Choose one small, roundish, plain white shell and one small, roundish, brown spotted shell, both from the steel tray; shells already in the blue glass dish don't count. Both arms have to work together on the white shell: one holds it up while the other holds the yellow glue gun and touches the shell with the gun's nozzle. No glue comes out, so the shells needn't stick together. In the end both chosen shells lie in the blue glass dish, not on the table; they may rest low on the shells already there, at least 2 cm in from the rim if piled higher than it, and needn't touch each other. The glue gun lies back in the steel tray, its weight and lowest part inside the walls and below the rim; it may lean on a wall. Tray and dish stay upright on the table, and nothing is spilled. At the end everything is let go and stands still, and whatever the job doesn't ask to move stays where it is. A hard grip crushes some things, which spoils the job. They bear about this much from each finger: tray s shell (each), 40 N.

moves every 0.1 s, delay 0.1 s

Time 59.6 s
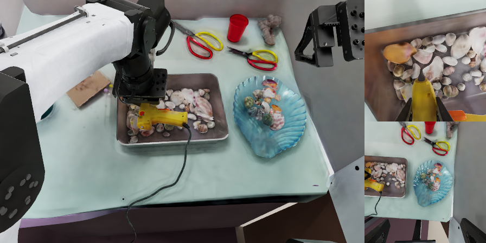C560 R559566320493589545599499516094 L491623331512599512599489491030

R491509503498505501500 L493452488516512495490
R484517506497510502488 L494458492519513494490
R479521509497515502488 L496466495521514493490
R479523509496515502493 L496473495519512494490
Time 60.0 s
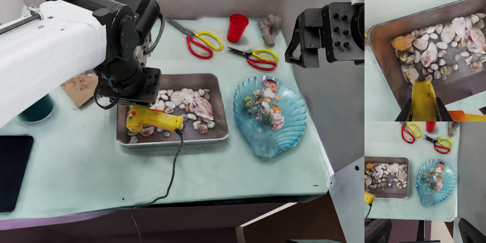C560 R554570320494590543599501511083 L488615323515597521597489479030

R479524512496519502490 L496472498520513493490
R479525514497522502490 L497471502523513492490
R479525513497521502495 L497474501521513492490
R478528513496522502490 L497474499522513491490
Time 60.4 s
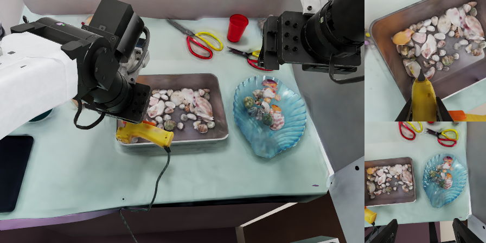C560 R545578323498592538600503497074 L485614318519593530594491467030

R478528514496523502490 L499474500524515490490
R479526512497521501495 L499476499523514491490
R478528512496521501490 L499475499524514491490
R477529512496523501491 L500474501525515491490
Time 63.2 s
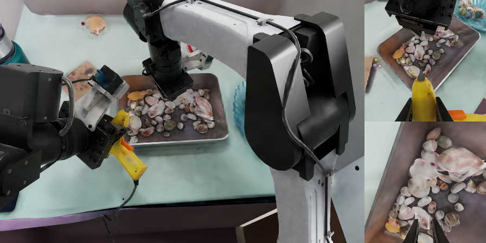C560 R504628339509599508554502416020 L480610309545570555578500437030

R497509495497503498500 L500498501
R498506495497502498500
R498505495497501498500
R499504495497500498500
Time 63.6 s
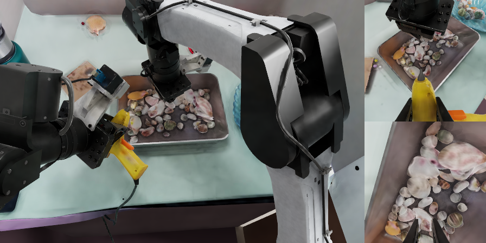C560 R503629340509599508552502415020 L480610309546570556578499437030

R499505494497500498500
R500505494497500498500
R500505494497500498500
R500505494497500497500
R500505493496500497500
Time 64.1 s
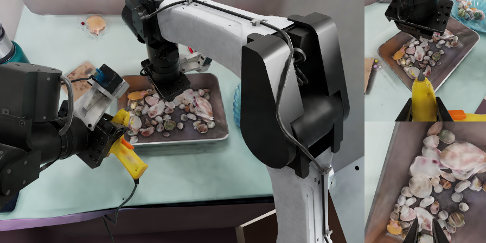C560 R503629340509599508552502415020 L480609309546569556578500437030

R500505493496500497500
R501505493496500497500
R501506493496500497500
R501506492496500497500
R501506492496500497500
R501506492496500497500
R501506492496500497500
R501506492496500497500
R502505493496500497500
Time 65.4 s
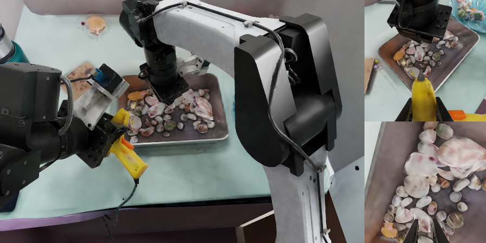C560 R502630338510599505553499415020 L480609309546569556578500437030

R502499499
R501499499
R501499499
R502500499
R502501498
R503503497
R504506495
R505507495
R505507495
R503504497
R503503498
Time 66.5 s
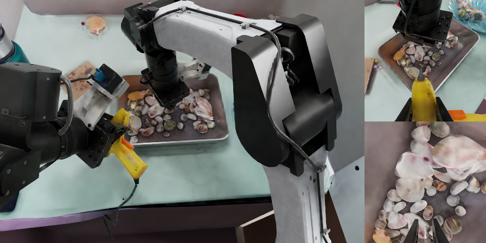C560 R504634337512599503553497415020 L480609309546569556578500437030

R503502498
R502502499
hold
R501499500
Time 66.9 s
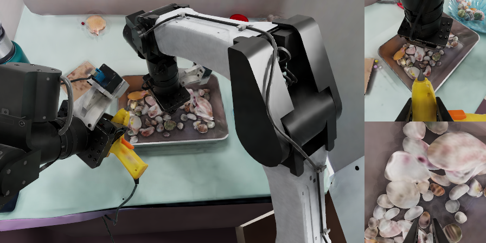C560 R504637336512599503553496415020 L480609309546569556578500437030

R502500499
R502499499
R502498499
R501498500
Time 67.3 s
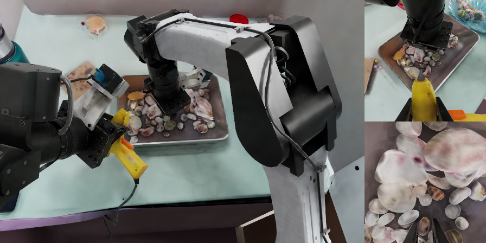C560 R505638335512599503553496415020 L480609309546569556578500437030

R501500500
R500500500500500500500
hold
hold
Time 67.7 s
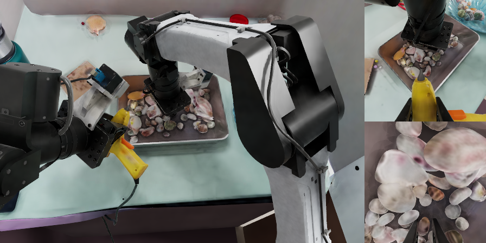C560 R505638335512599503553497415020 L480609309546569556578500437030

hold
hold
hold
R501501499
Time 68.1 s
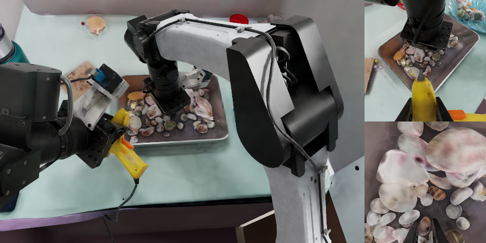C560 R505638335512599503553497415020 L480609309546569556578500437030

hold
R501501499500500500495
R501501499500500500495
R501501499500500500494
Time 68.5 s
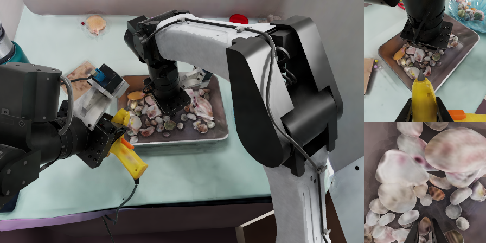C560 R505638335512599503553496415016 L480609309546569556578500437030

R501501499500500500494
R501501499500500500494
R501501499500500500495
hold
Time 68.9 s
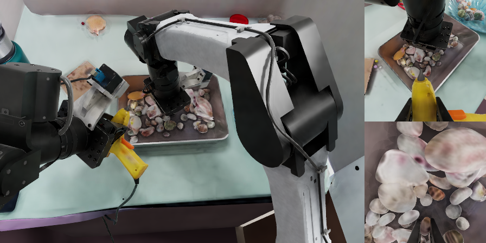C560 R505638335512599503553496415013 L480609309546569556578500437030

R501501499500500500507
R501497499
R501493499
R501482499
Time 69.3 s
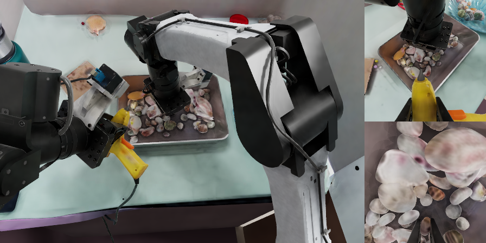C560 R505638335512599503553496415013 L480609309546569556578500437030

R502470499
R507451499501501500500
R511434500502502501500
R524435498503503502500
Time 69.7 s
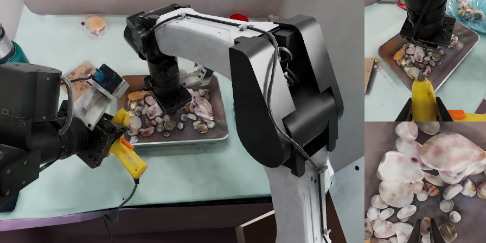C560 R505632334513599501553494415013 L480609309546569556578500437030

R536443495503503502500
R542458493502503501500
R546475490
R545486490500500500500
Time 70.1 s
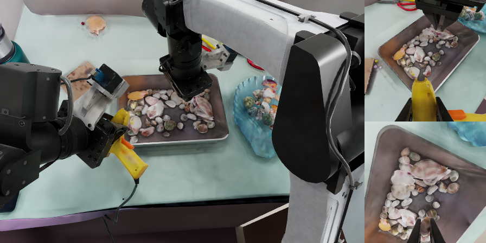C560 R517619334512599503547497412013 L480609309546569556578500437030

R542489491
R540487495503499501500
R541486499505499502500
R540487499505499502500
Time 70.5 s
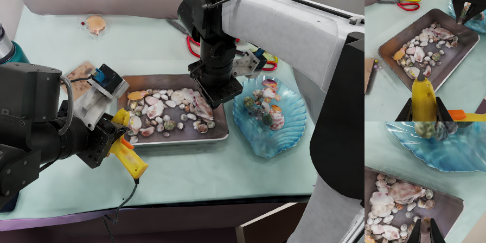C560 R531619329513599499545493411013 L480609309546569556578500437030

R541488499505499502500
R541489499505498502500
R539489499505498501500
R539494499505498501500
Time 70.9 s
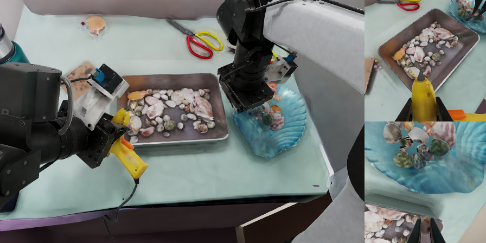C560 R545619327512599499542494410013 L480609309546569556578500437030

R537499499505498501500
R534502499505498501500
R524499503506497501500
R516501506506496501500
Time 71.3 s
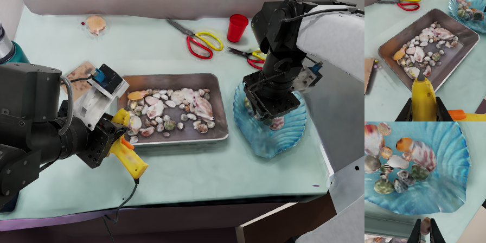C560 R557622324512599498540493409013 L480609309546569556578500437030

R511502507506496501500
R510504506506497501500
R509503506506498501500
R509501507506499501500
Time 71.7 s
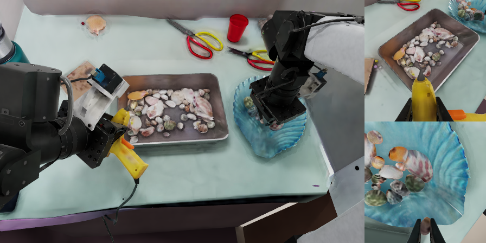C560 R560626323512599498542494409013 L480609309546569556578500437030

R507499508506498501500
R506498507506498500500
R506499506505498500500
R506499506505499500500
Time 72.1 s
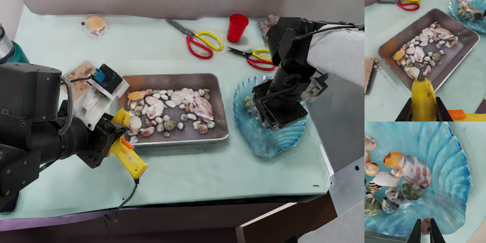C560 R561628323511599499542495410013 L480609309546569556578500437030

R506498507505499500500
R505496506505499500500
R503495506504499500500
R503493506504499500500
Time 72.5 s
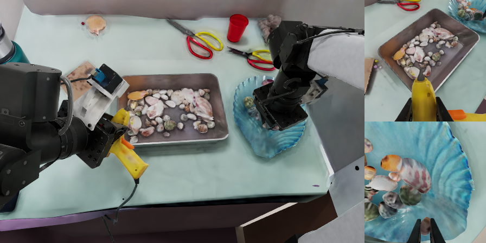C560 R562630323511599500542496409013 L480609309546569556578500437030

R503493506504499500500
R503493506504499500500
R503493506504499500500
R502493505504499500500
R502493505503499500500
R502493504503499500500
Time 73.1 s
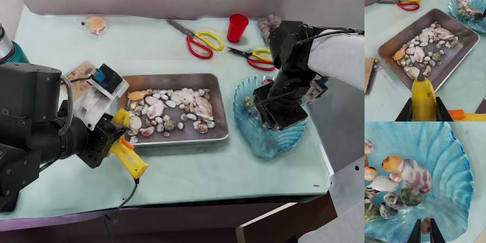C560 R562630324511599501542496410013 L480609309546569556578500437030

R502493504503499500500
R502493504503499500500
R502493504503500500500
R502493504503500500500
R501493504503500500500
R501493504503500500500
R501493504503500500500
R502493504503500500500
R501493504503500500500
R501493504
R501493504
R501493504
R501494504
R501494504
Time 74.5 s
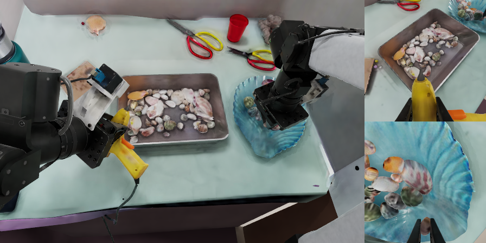C560 R562629324511599502543497410013 L480609309546569556578500437030

R501496503
R501497503
R501497503
R501499502
R501500502
R501503501
R502505500
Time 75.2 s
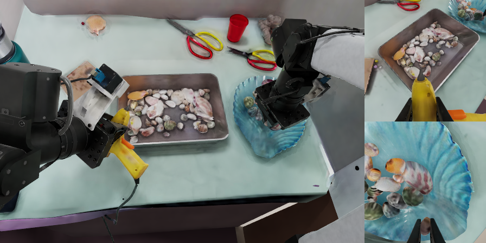C560 R563629324511599503542498409013 L480609309546569556578500437030

R502506499
R502507498
R502508498
R501508498
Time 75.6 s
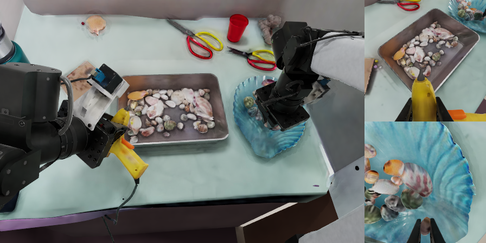C560 R563630324511599503542498409013 L480609309546569556578500437030

R501509498
R501509499
R501509499
R500509499
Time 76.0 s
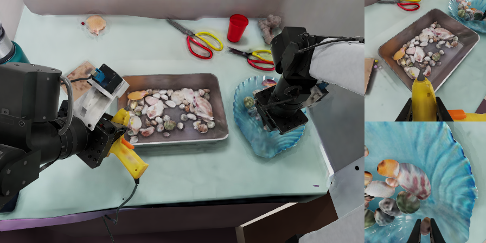C560 R563632323511599504542498409013 L480609309546569556578500437030

R500510499
R500510498
R500511498
R500512498
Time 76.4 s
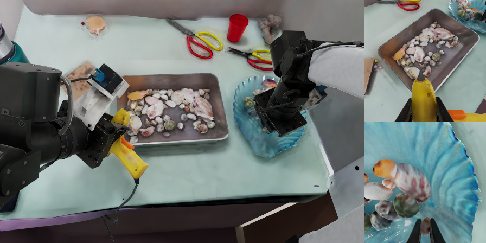C560 R563634323511599504542499409013 L480609309546569556578500437030

R500513498
R500513497
R500514497
R500515497
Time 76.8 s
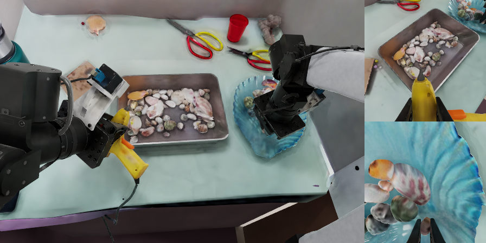C560 R563636323511599505542500409013 L480609309546569556578500437030

R500515497
R500515497
R500514496
R500514495497499500500
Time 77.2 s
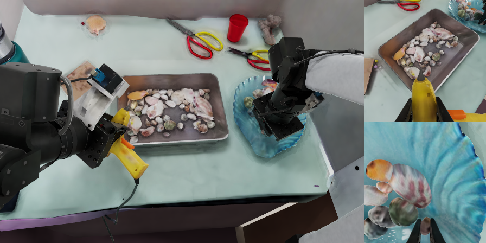C560 R564637323511599507542502409013 L480609309546569556578500437030

R500500500500500500500
hold
hold
hold
R500500500500500500514
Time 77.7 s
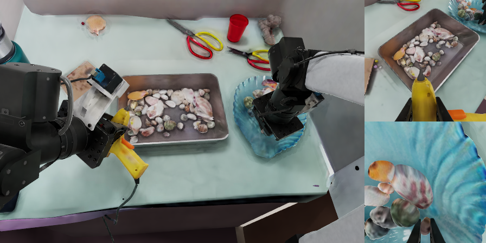C560 R564637323511599507542502409013 L480609309546569556578500437030

R500500500500500500508
R500496499
R500493498
R497479499
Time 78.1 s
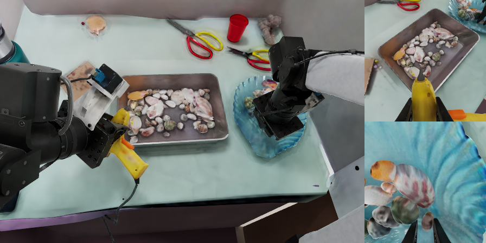C560 R563637323511599507542502409022 L480609309546569556578500437030

R494465502500501500500
R483452508500503500500
R473446509499505500500
R463462506497506500500
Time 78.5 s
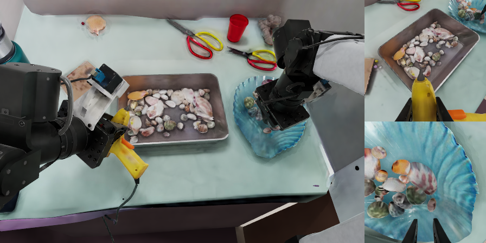C560 R559623328510599510542505409022 L480609309546569556578500437030

R460479501495507500500
R463495498493508499500
R463504501492509498500
R462506506493509498500
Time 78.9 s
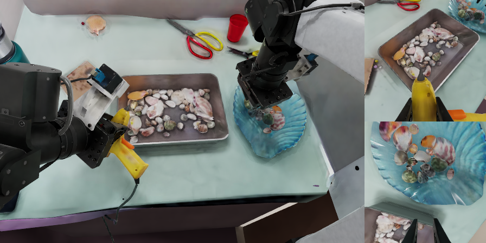C560 R546616330509599509539505408022 L480609309546569556578500437030

R462506508495509498500
R462506509496509498495
R462506508496509498495
R462506509496509498500
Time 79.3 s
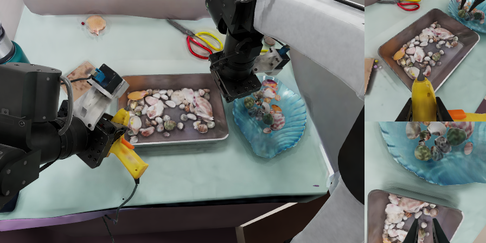C560 R532616334509599507535503406018 L480609309546569556578500437030

R462512508496508497500
R464517507496508497500
R467520505495508497500
R479517502496507497500
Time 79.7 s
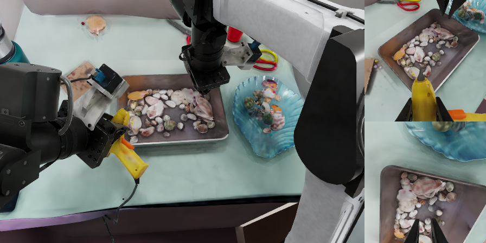C560 R519618338510599506530502405018 L480609309546569556578500437030

R485519501496506497500
R490520499496505497500
R489522501497504498500
R489523500497503498500
